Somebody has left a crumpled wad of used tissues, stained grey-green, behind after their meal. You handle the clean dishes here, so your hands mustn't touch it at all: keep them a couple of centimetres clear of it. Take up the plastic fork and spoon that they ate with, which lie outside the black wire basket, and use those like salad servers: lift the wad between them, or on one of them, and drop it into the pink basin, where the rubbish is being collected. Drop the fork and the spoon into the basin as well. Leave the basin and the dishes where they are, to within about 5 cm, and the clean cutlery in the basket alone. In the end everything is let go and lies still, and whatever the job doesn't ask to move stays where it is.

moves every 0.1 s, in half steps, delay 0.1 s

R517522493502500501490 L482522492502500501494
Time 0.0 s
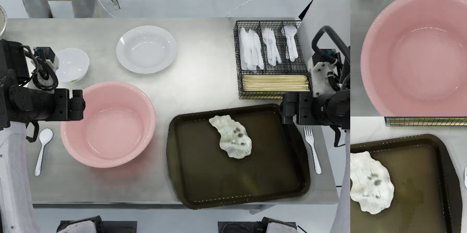C564 R572637323501588548600499500092 L436638327503588547600497500092

R535544484504498499490 L464544482504500499494
R546556477506496500495 L451556475508502501500
R527538482508492501500 L467536478508508501500
R525536483510490501490 L473534480508512501493
R530542485512488502490 L467540485511512499493
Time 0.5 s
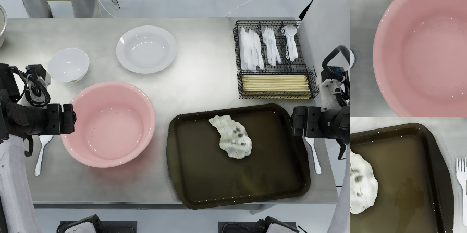C564 R581647320502588548600499497080 L428648323501588548600497504085

R539552479510490501495 L458552480513510500500
R523538487510488501500 L472538484511512499500
R523536489510486501490 L474536483511514499494
R529540489513486500490 L467540485512514502494
R537550485513488500495 L460550480512512502500
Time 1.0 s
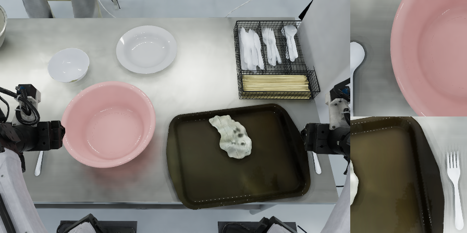C564 R589658316501586551600500497066 L419659318501586551600497503076

R523536489510488501500 L475536487512512502500
R523534489513486500490 L474534489514512503493
R530540491515488499490 L466538489516512501493
R539554485513488500494 L458550482515512501500
R524540491510488501500 L472538489511514499500
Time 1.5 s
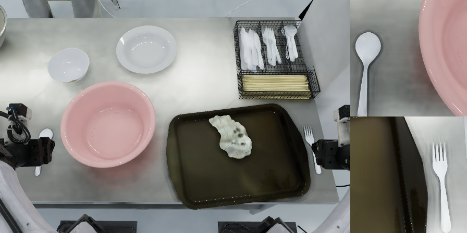C564 R599671311501583555600500498054 L408671312501584555600497503069

R526542492510488501490 L473540491511514499493
R532544492513488500490 L463544490514512503493
R540554488512490502495 L457552484513510500500
R528542492510490501500 L470542488511512499500
R523532495510490501490 L477534494512512502494
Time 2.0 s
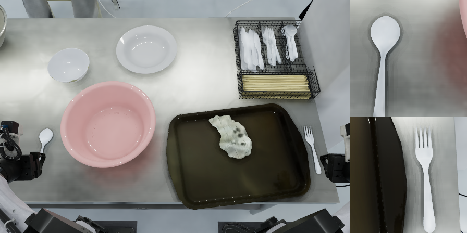C564 R607681307499582558600501500045 L401681308502582557600496502063

R520526498513490500490 L478526497514510503494
R520526496510492501495 L479526495512508502500
R515522499510492501500 L482522496511508499500
R513516500511494499500 L485518499510508501500
R510512501508494501500 L487514500508508501500
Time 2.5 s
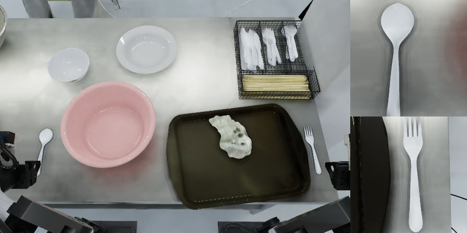C564 R612688305497580560600501503035 L396687306503580560600497499057

R508510503508496501500 L491510501508506501500
R509510503508496501500 L489510501508506501500
R510508501508496501500 L489510501508504501500
R508510501508496503500 L489510501509504499500
R506506502506496502500 L493506502509504499500
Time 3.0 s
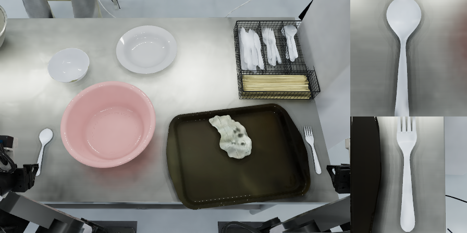C564 R614691304497579561600501504035 L394690305503580560600497498057

R503502505506498500500 L496502505509504499500
R500498506506498500500 L498498506508504501500
R500496506506498502500 L500498506508504501500
R498494506506498502500 L500498506506502500500
R500494506506498502500 L500498506506502500500
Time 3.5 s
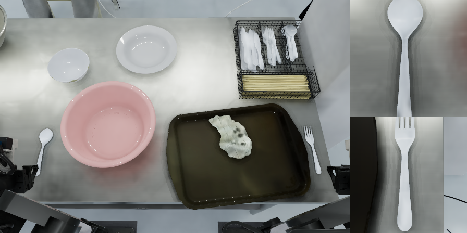C564 R614692304496579562600501505035 L393691305504579561600497497057

R501494504 L501498504
R501496503
R501496503
R502496501
hold
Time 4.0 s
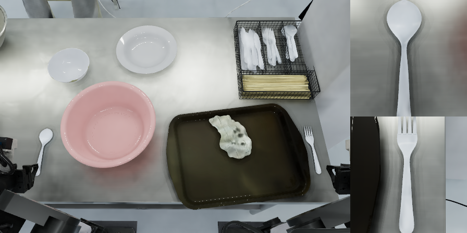C564 R614692305495577563600502506035 L393691305504577563600497496057

hold
hold
R504498501
R504498501
R504498501
R504496501
R502496501
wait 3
R499524516504500499500 L494524511504500499500
R496550532509500499500 L493548521509500499500
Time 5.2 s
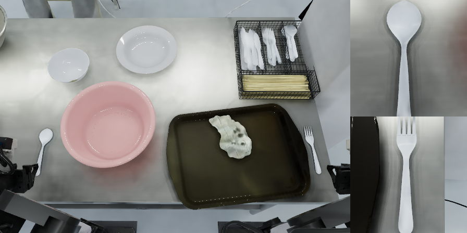C564 R615691305496577564600500506035 L392691306504577564600498496057

R482566534509502505500 L501556523510500495500
R462576525505502516500 L511552523508498490500
R466568518503502516500 L511544523507498492500
R470562513503502516500 L514540522505500491500
R472548508501500515500 L516528516503500491500
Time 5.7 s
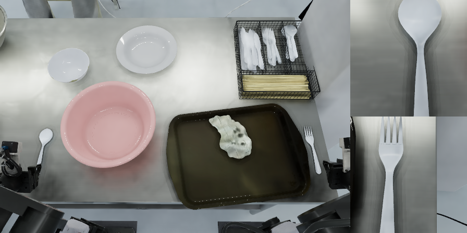C564 R617701311500573569600495505035 L390703309501574567600501497057

R472540501500500513500 L515522513503500492500
R475536500499500508500 L511518512502500494500
R475536500499500508500 L511518510503500492500
R473536499499500510500 L510516508502500494500
R473534497499500510500 L510516508
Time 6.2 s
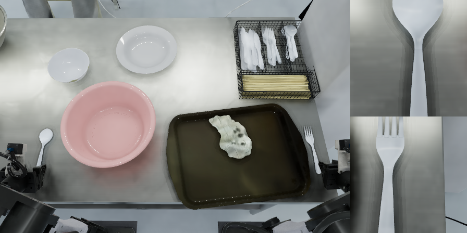C564 R617706312499572569600497505035 L390708309502573568600500497057

R473528497499498508500 L510510508
R475528498499498508500 L510510508502500494500
R475528498497498508500 L508510509
R475528498497498508500 L508512507500500494500
R474526496497500508493 L511512504498500493493
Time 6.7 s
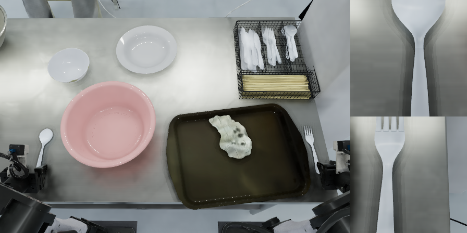C564 R617709312498572570600498505035 L390710310502572569600500497057

R475526494496500507493 L512512502496500494493
R475526492494500506486 L512512502496500494486
R475526492494500506486 L513512500496500494486
R475526492494500506486 L513512500496500492486
R480524491494500506489 L513512500496500492486
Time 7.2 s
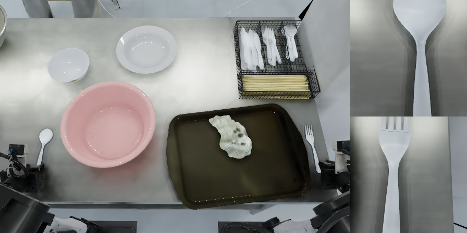C564 R616709313497570571600498506015 L390710310502571570600501497037

R484522491492500506491 L511512499496500494486
R489522490491502503494 L509510499496500494486
R493522489491502503500 L508510496496498494486
R494522487491502503500 L508510494495498496489
R494522487489502503500 L506510494493498496491
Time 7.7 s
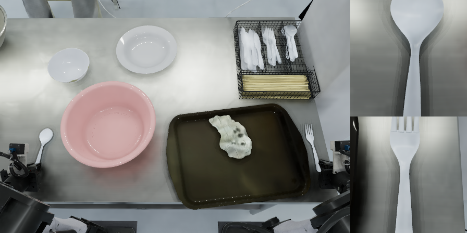C564 R614709313495569572600500507000 L390709311503570571600500496015

R494522487489502503500 L506510494495498496491
R494520487491502501500 L506510494495498496495
R496520488491502501500 L506510494495500496495
R494520487491502503500 L506510494494500498495
R494520487491502503500 L506510494494500498490
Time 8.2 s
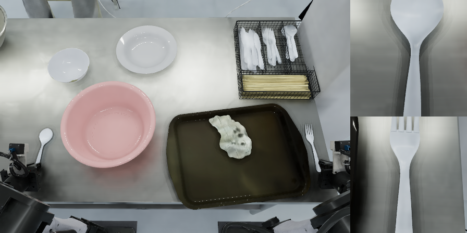C564 R614709313495569572600500507000 L391709311503570571600499497014

R494520487491502501500 L506510494494500498490
R496520488491502501500 L506510494494500498490
R494520487491502503500 L506510494494500498490
R494520487491502503500 L506510496
R494520487491502503500 L506510496
R496520488491502501500 L506510494
R496520488491502501500 L506510496
R494520487491502503500 L506510496
R494520487491502503500 L506510496
R494520487491502503500 L506510494
R494520487491502503500 L506510496
R495504496491502501500 L506510496
R496488507491500501500 L506510494
R498488506491500501536 L506510494
R503490505494500500536 L506510496
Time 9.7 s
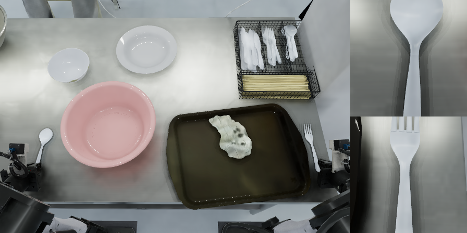C564 R613709314494570571600501507007 L391709311503570571600499497014

R508490501497502497520 L506510494
R509490503 L506510494
R509490503 L506510496
R509490503 L506510496
R509496503 L506510494
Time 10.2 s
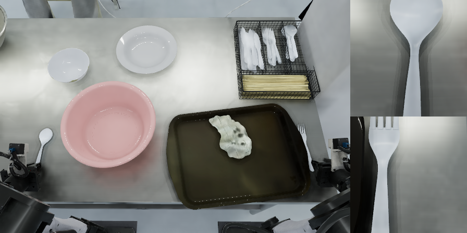C564 R613709314494572569600502507034 L391709311503570571600499497014

R509502503 L506510496
R508506503 L506510496
R506510500 L506510494
R506516500 L506510496
R503520499 L506510496
R499524497 L506510494
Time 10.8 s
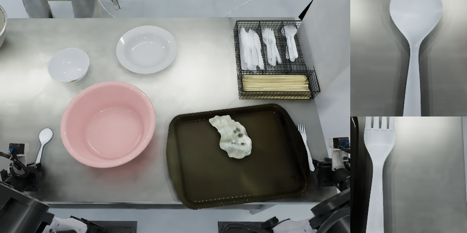C564 R614709314496572569600500506034 L391709311503570571600499497014

R494518498 L506510496
R493516496 L506510494
R491516495 L506510494
R491516495 L506510494
R492516493 L506510494
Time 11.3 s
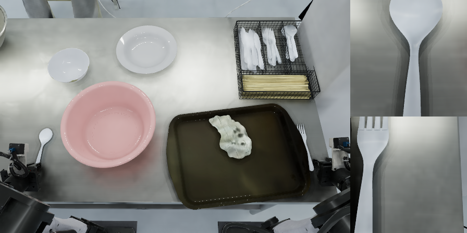C564 R615710315496572570600499507034 L391709311503570571600499497014

R492516493 L506510496
R492516493 L506510494
R492516493 L506510494
R492516493 L506510494
R492516493 L506510496
R492516493 L506510496
R492516493 L506510494
R492516493 L506510494
R492502493 L506510496494500498507
R494488494 L506510494
R499478497 L506510494
R505470504 L506510494
R507470504 L506510496
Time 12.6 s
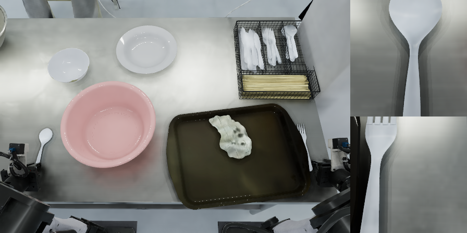C564 R613710314494574567600503506034 L391709311503570571600499497014

R501470503506500494500 L506510496
R503470505508498494500 L506510494
R498478506509498497500 L506510494
R496490505509498497500 L506510496
R496492505509498497500 L506510496
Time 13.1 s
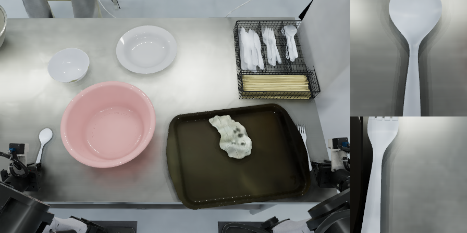C564 R612709312495575566600503505034 L391709311503570571600499497014

R498492506509498497500 L506510494
R502494507509498497500 L506510494
R500498506509498499500 L506510496
R498500506508498501500 L506510494
R496500505508498501500 L506510494
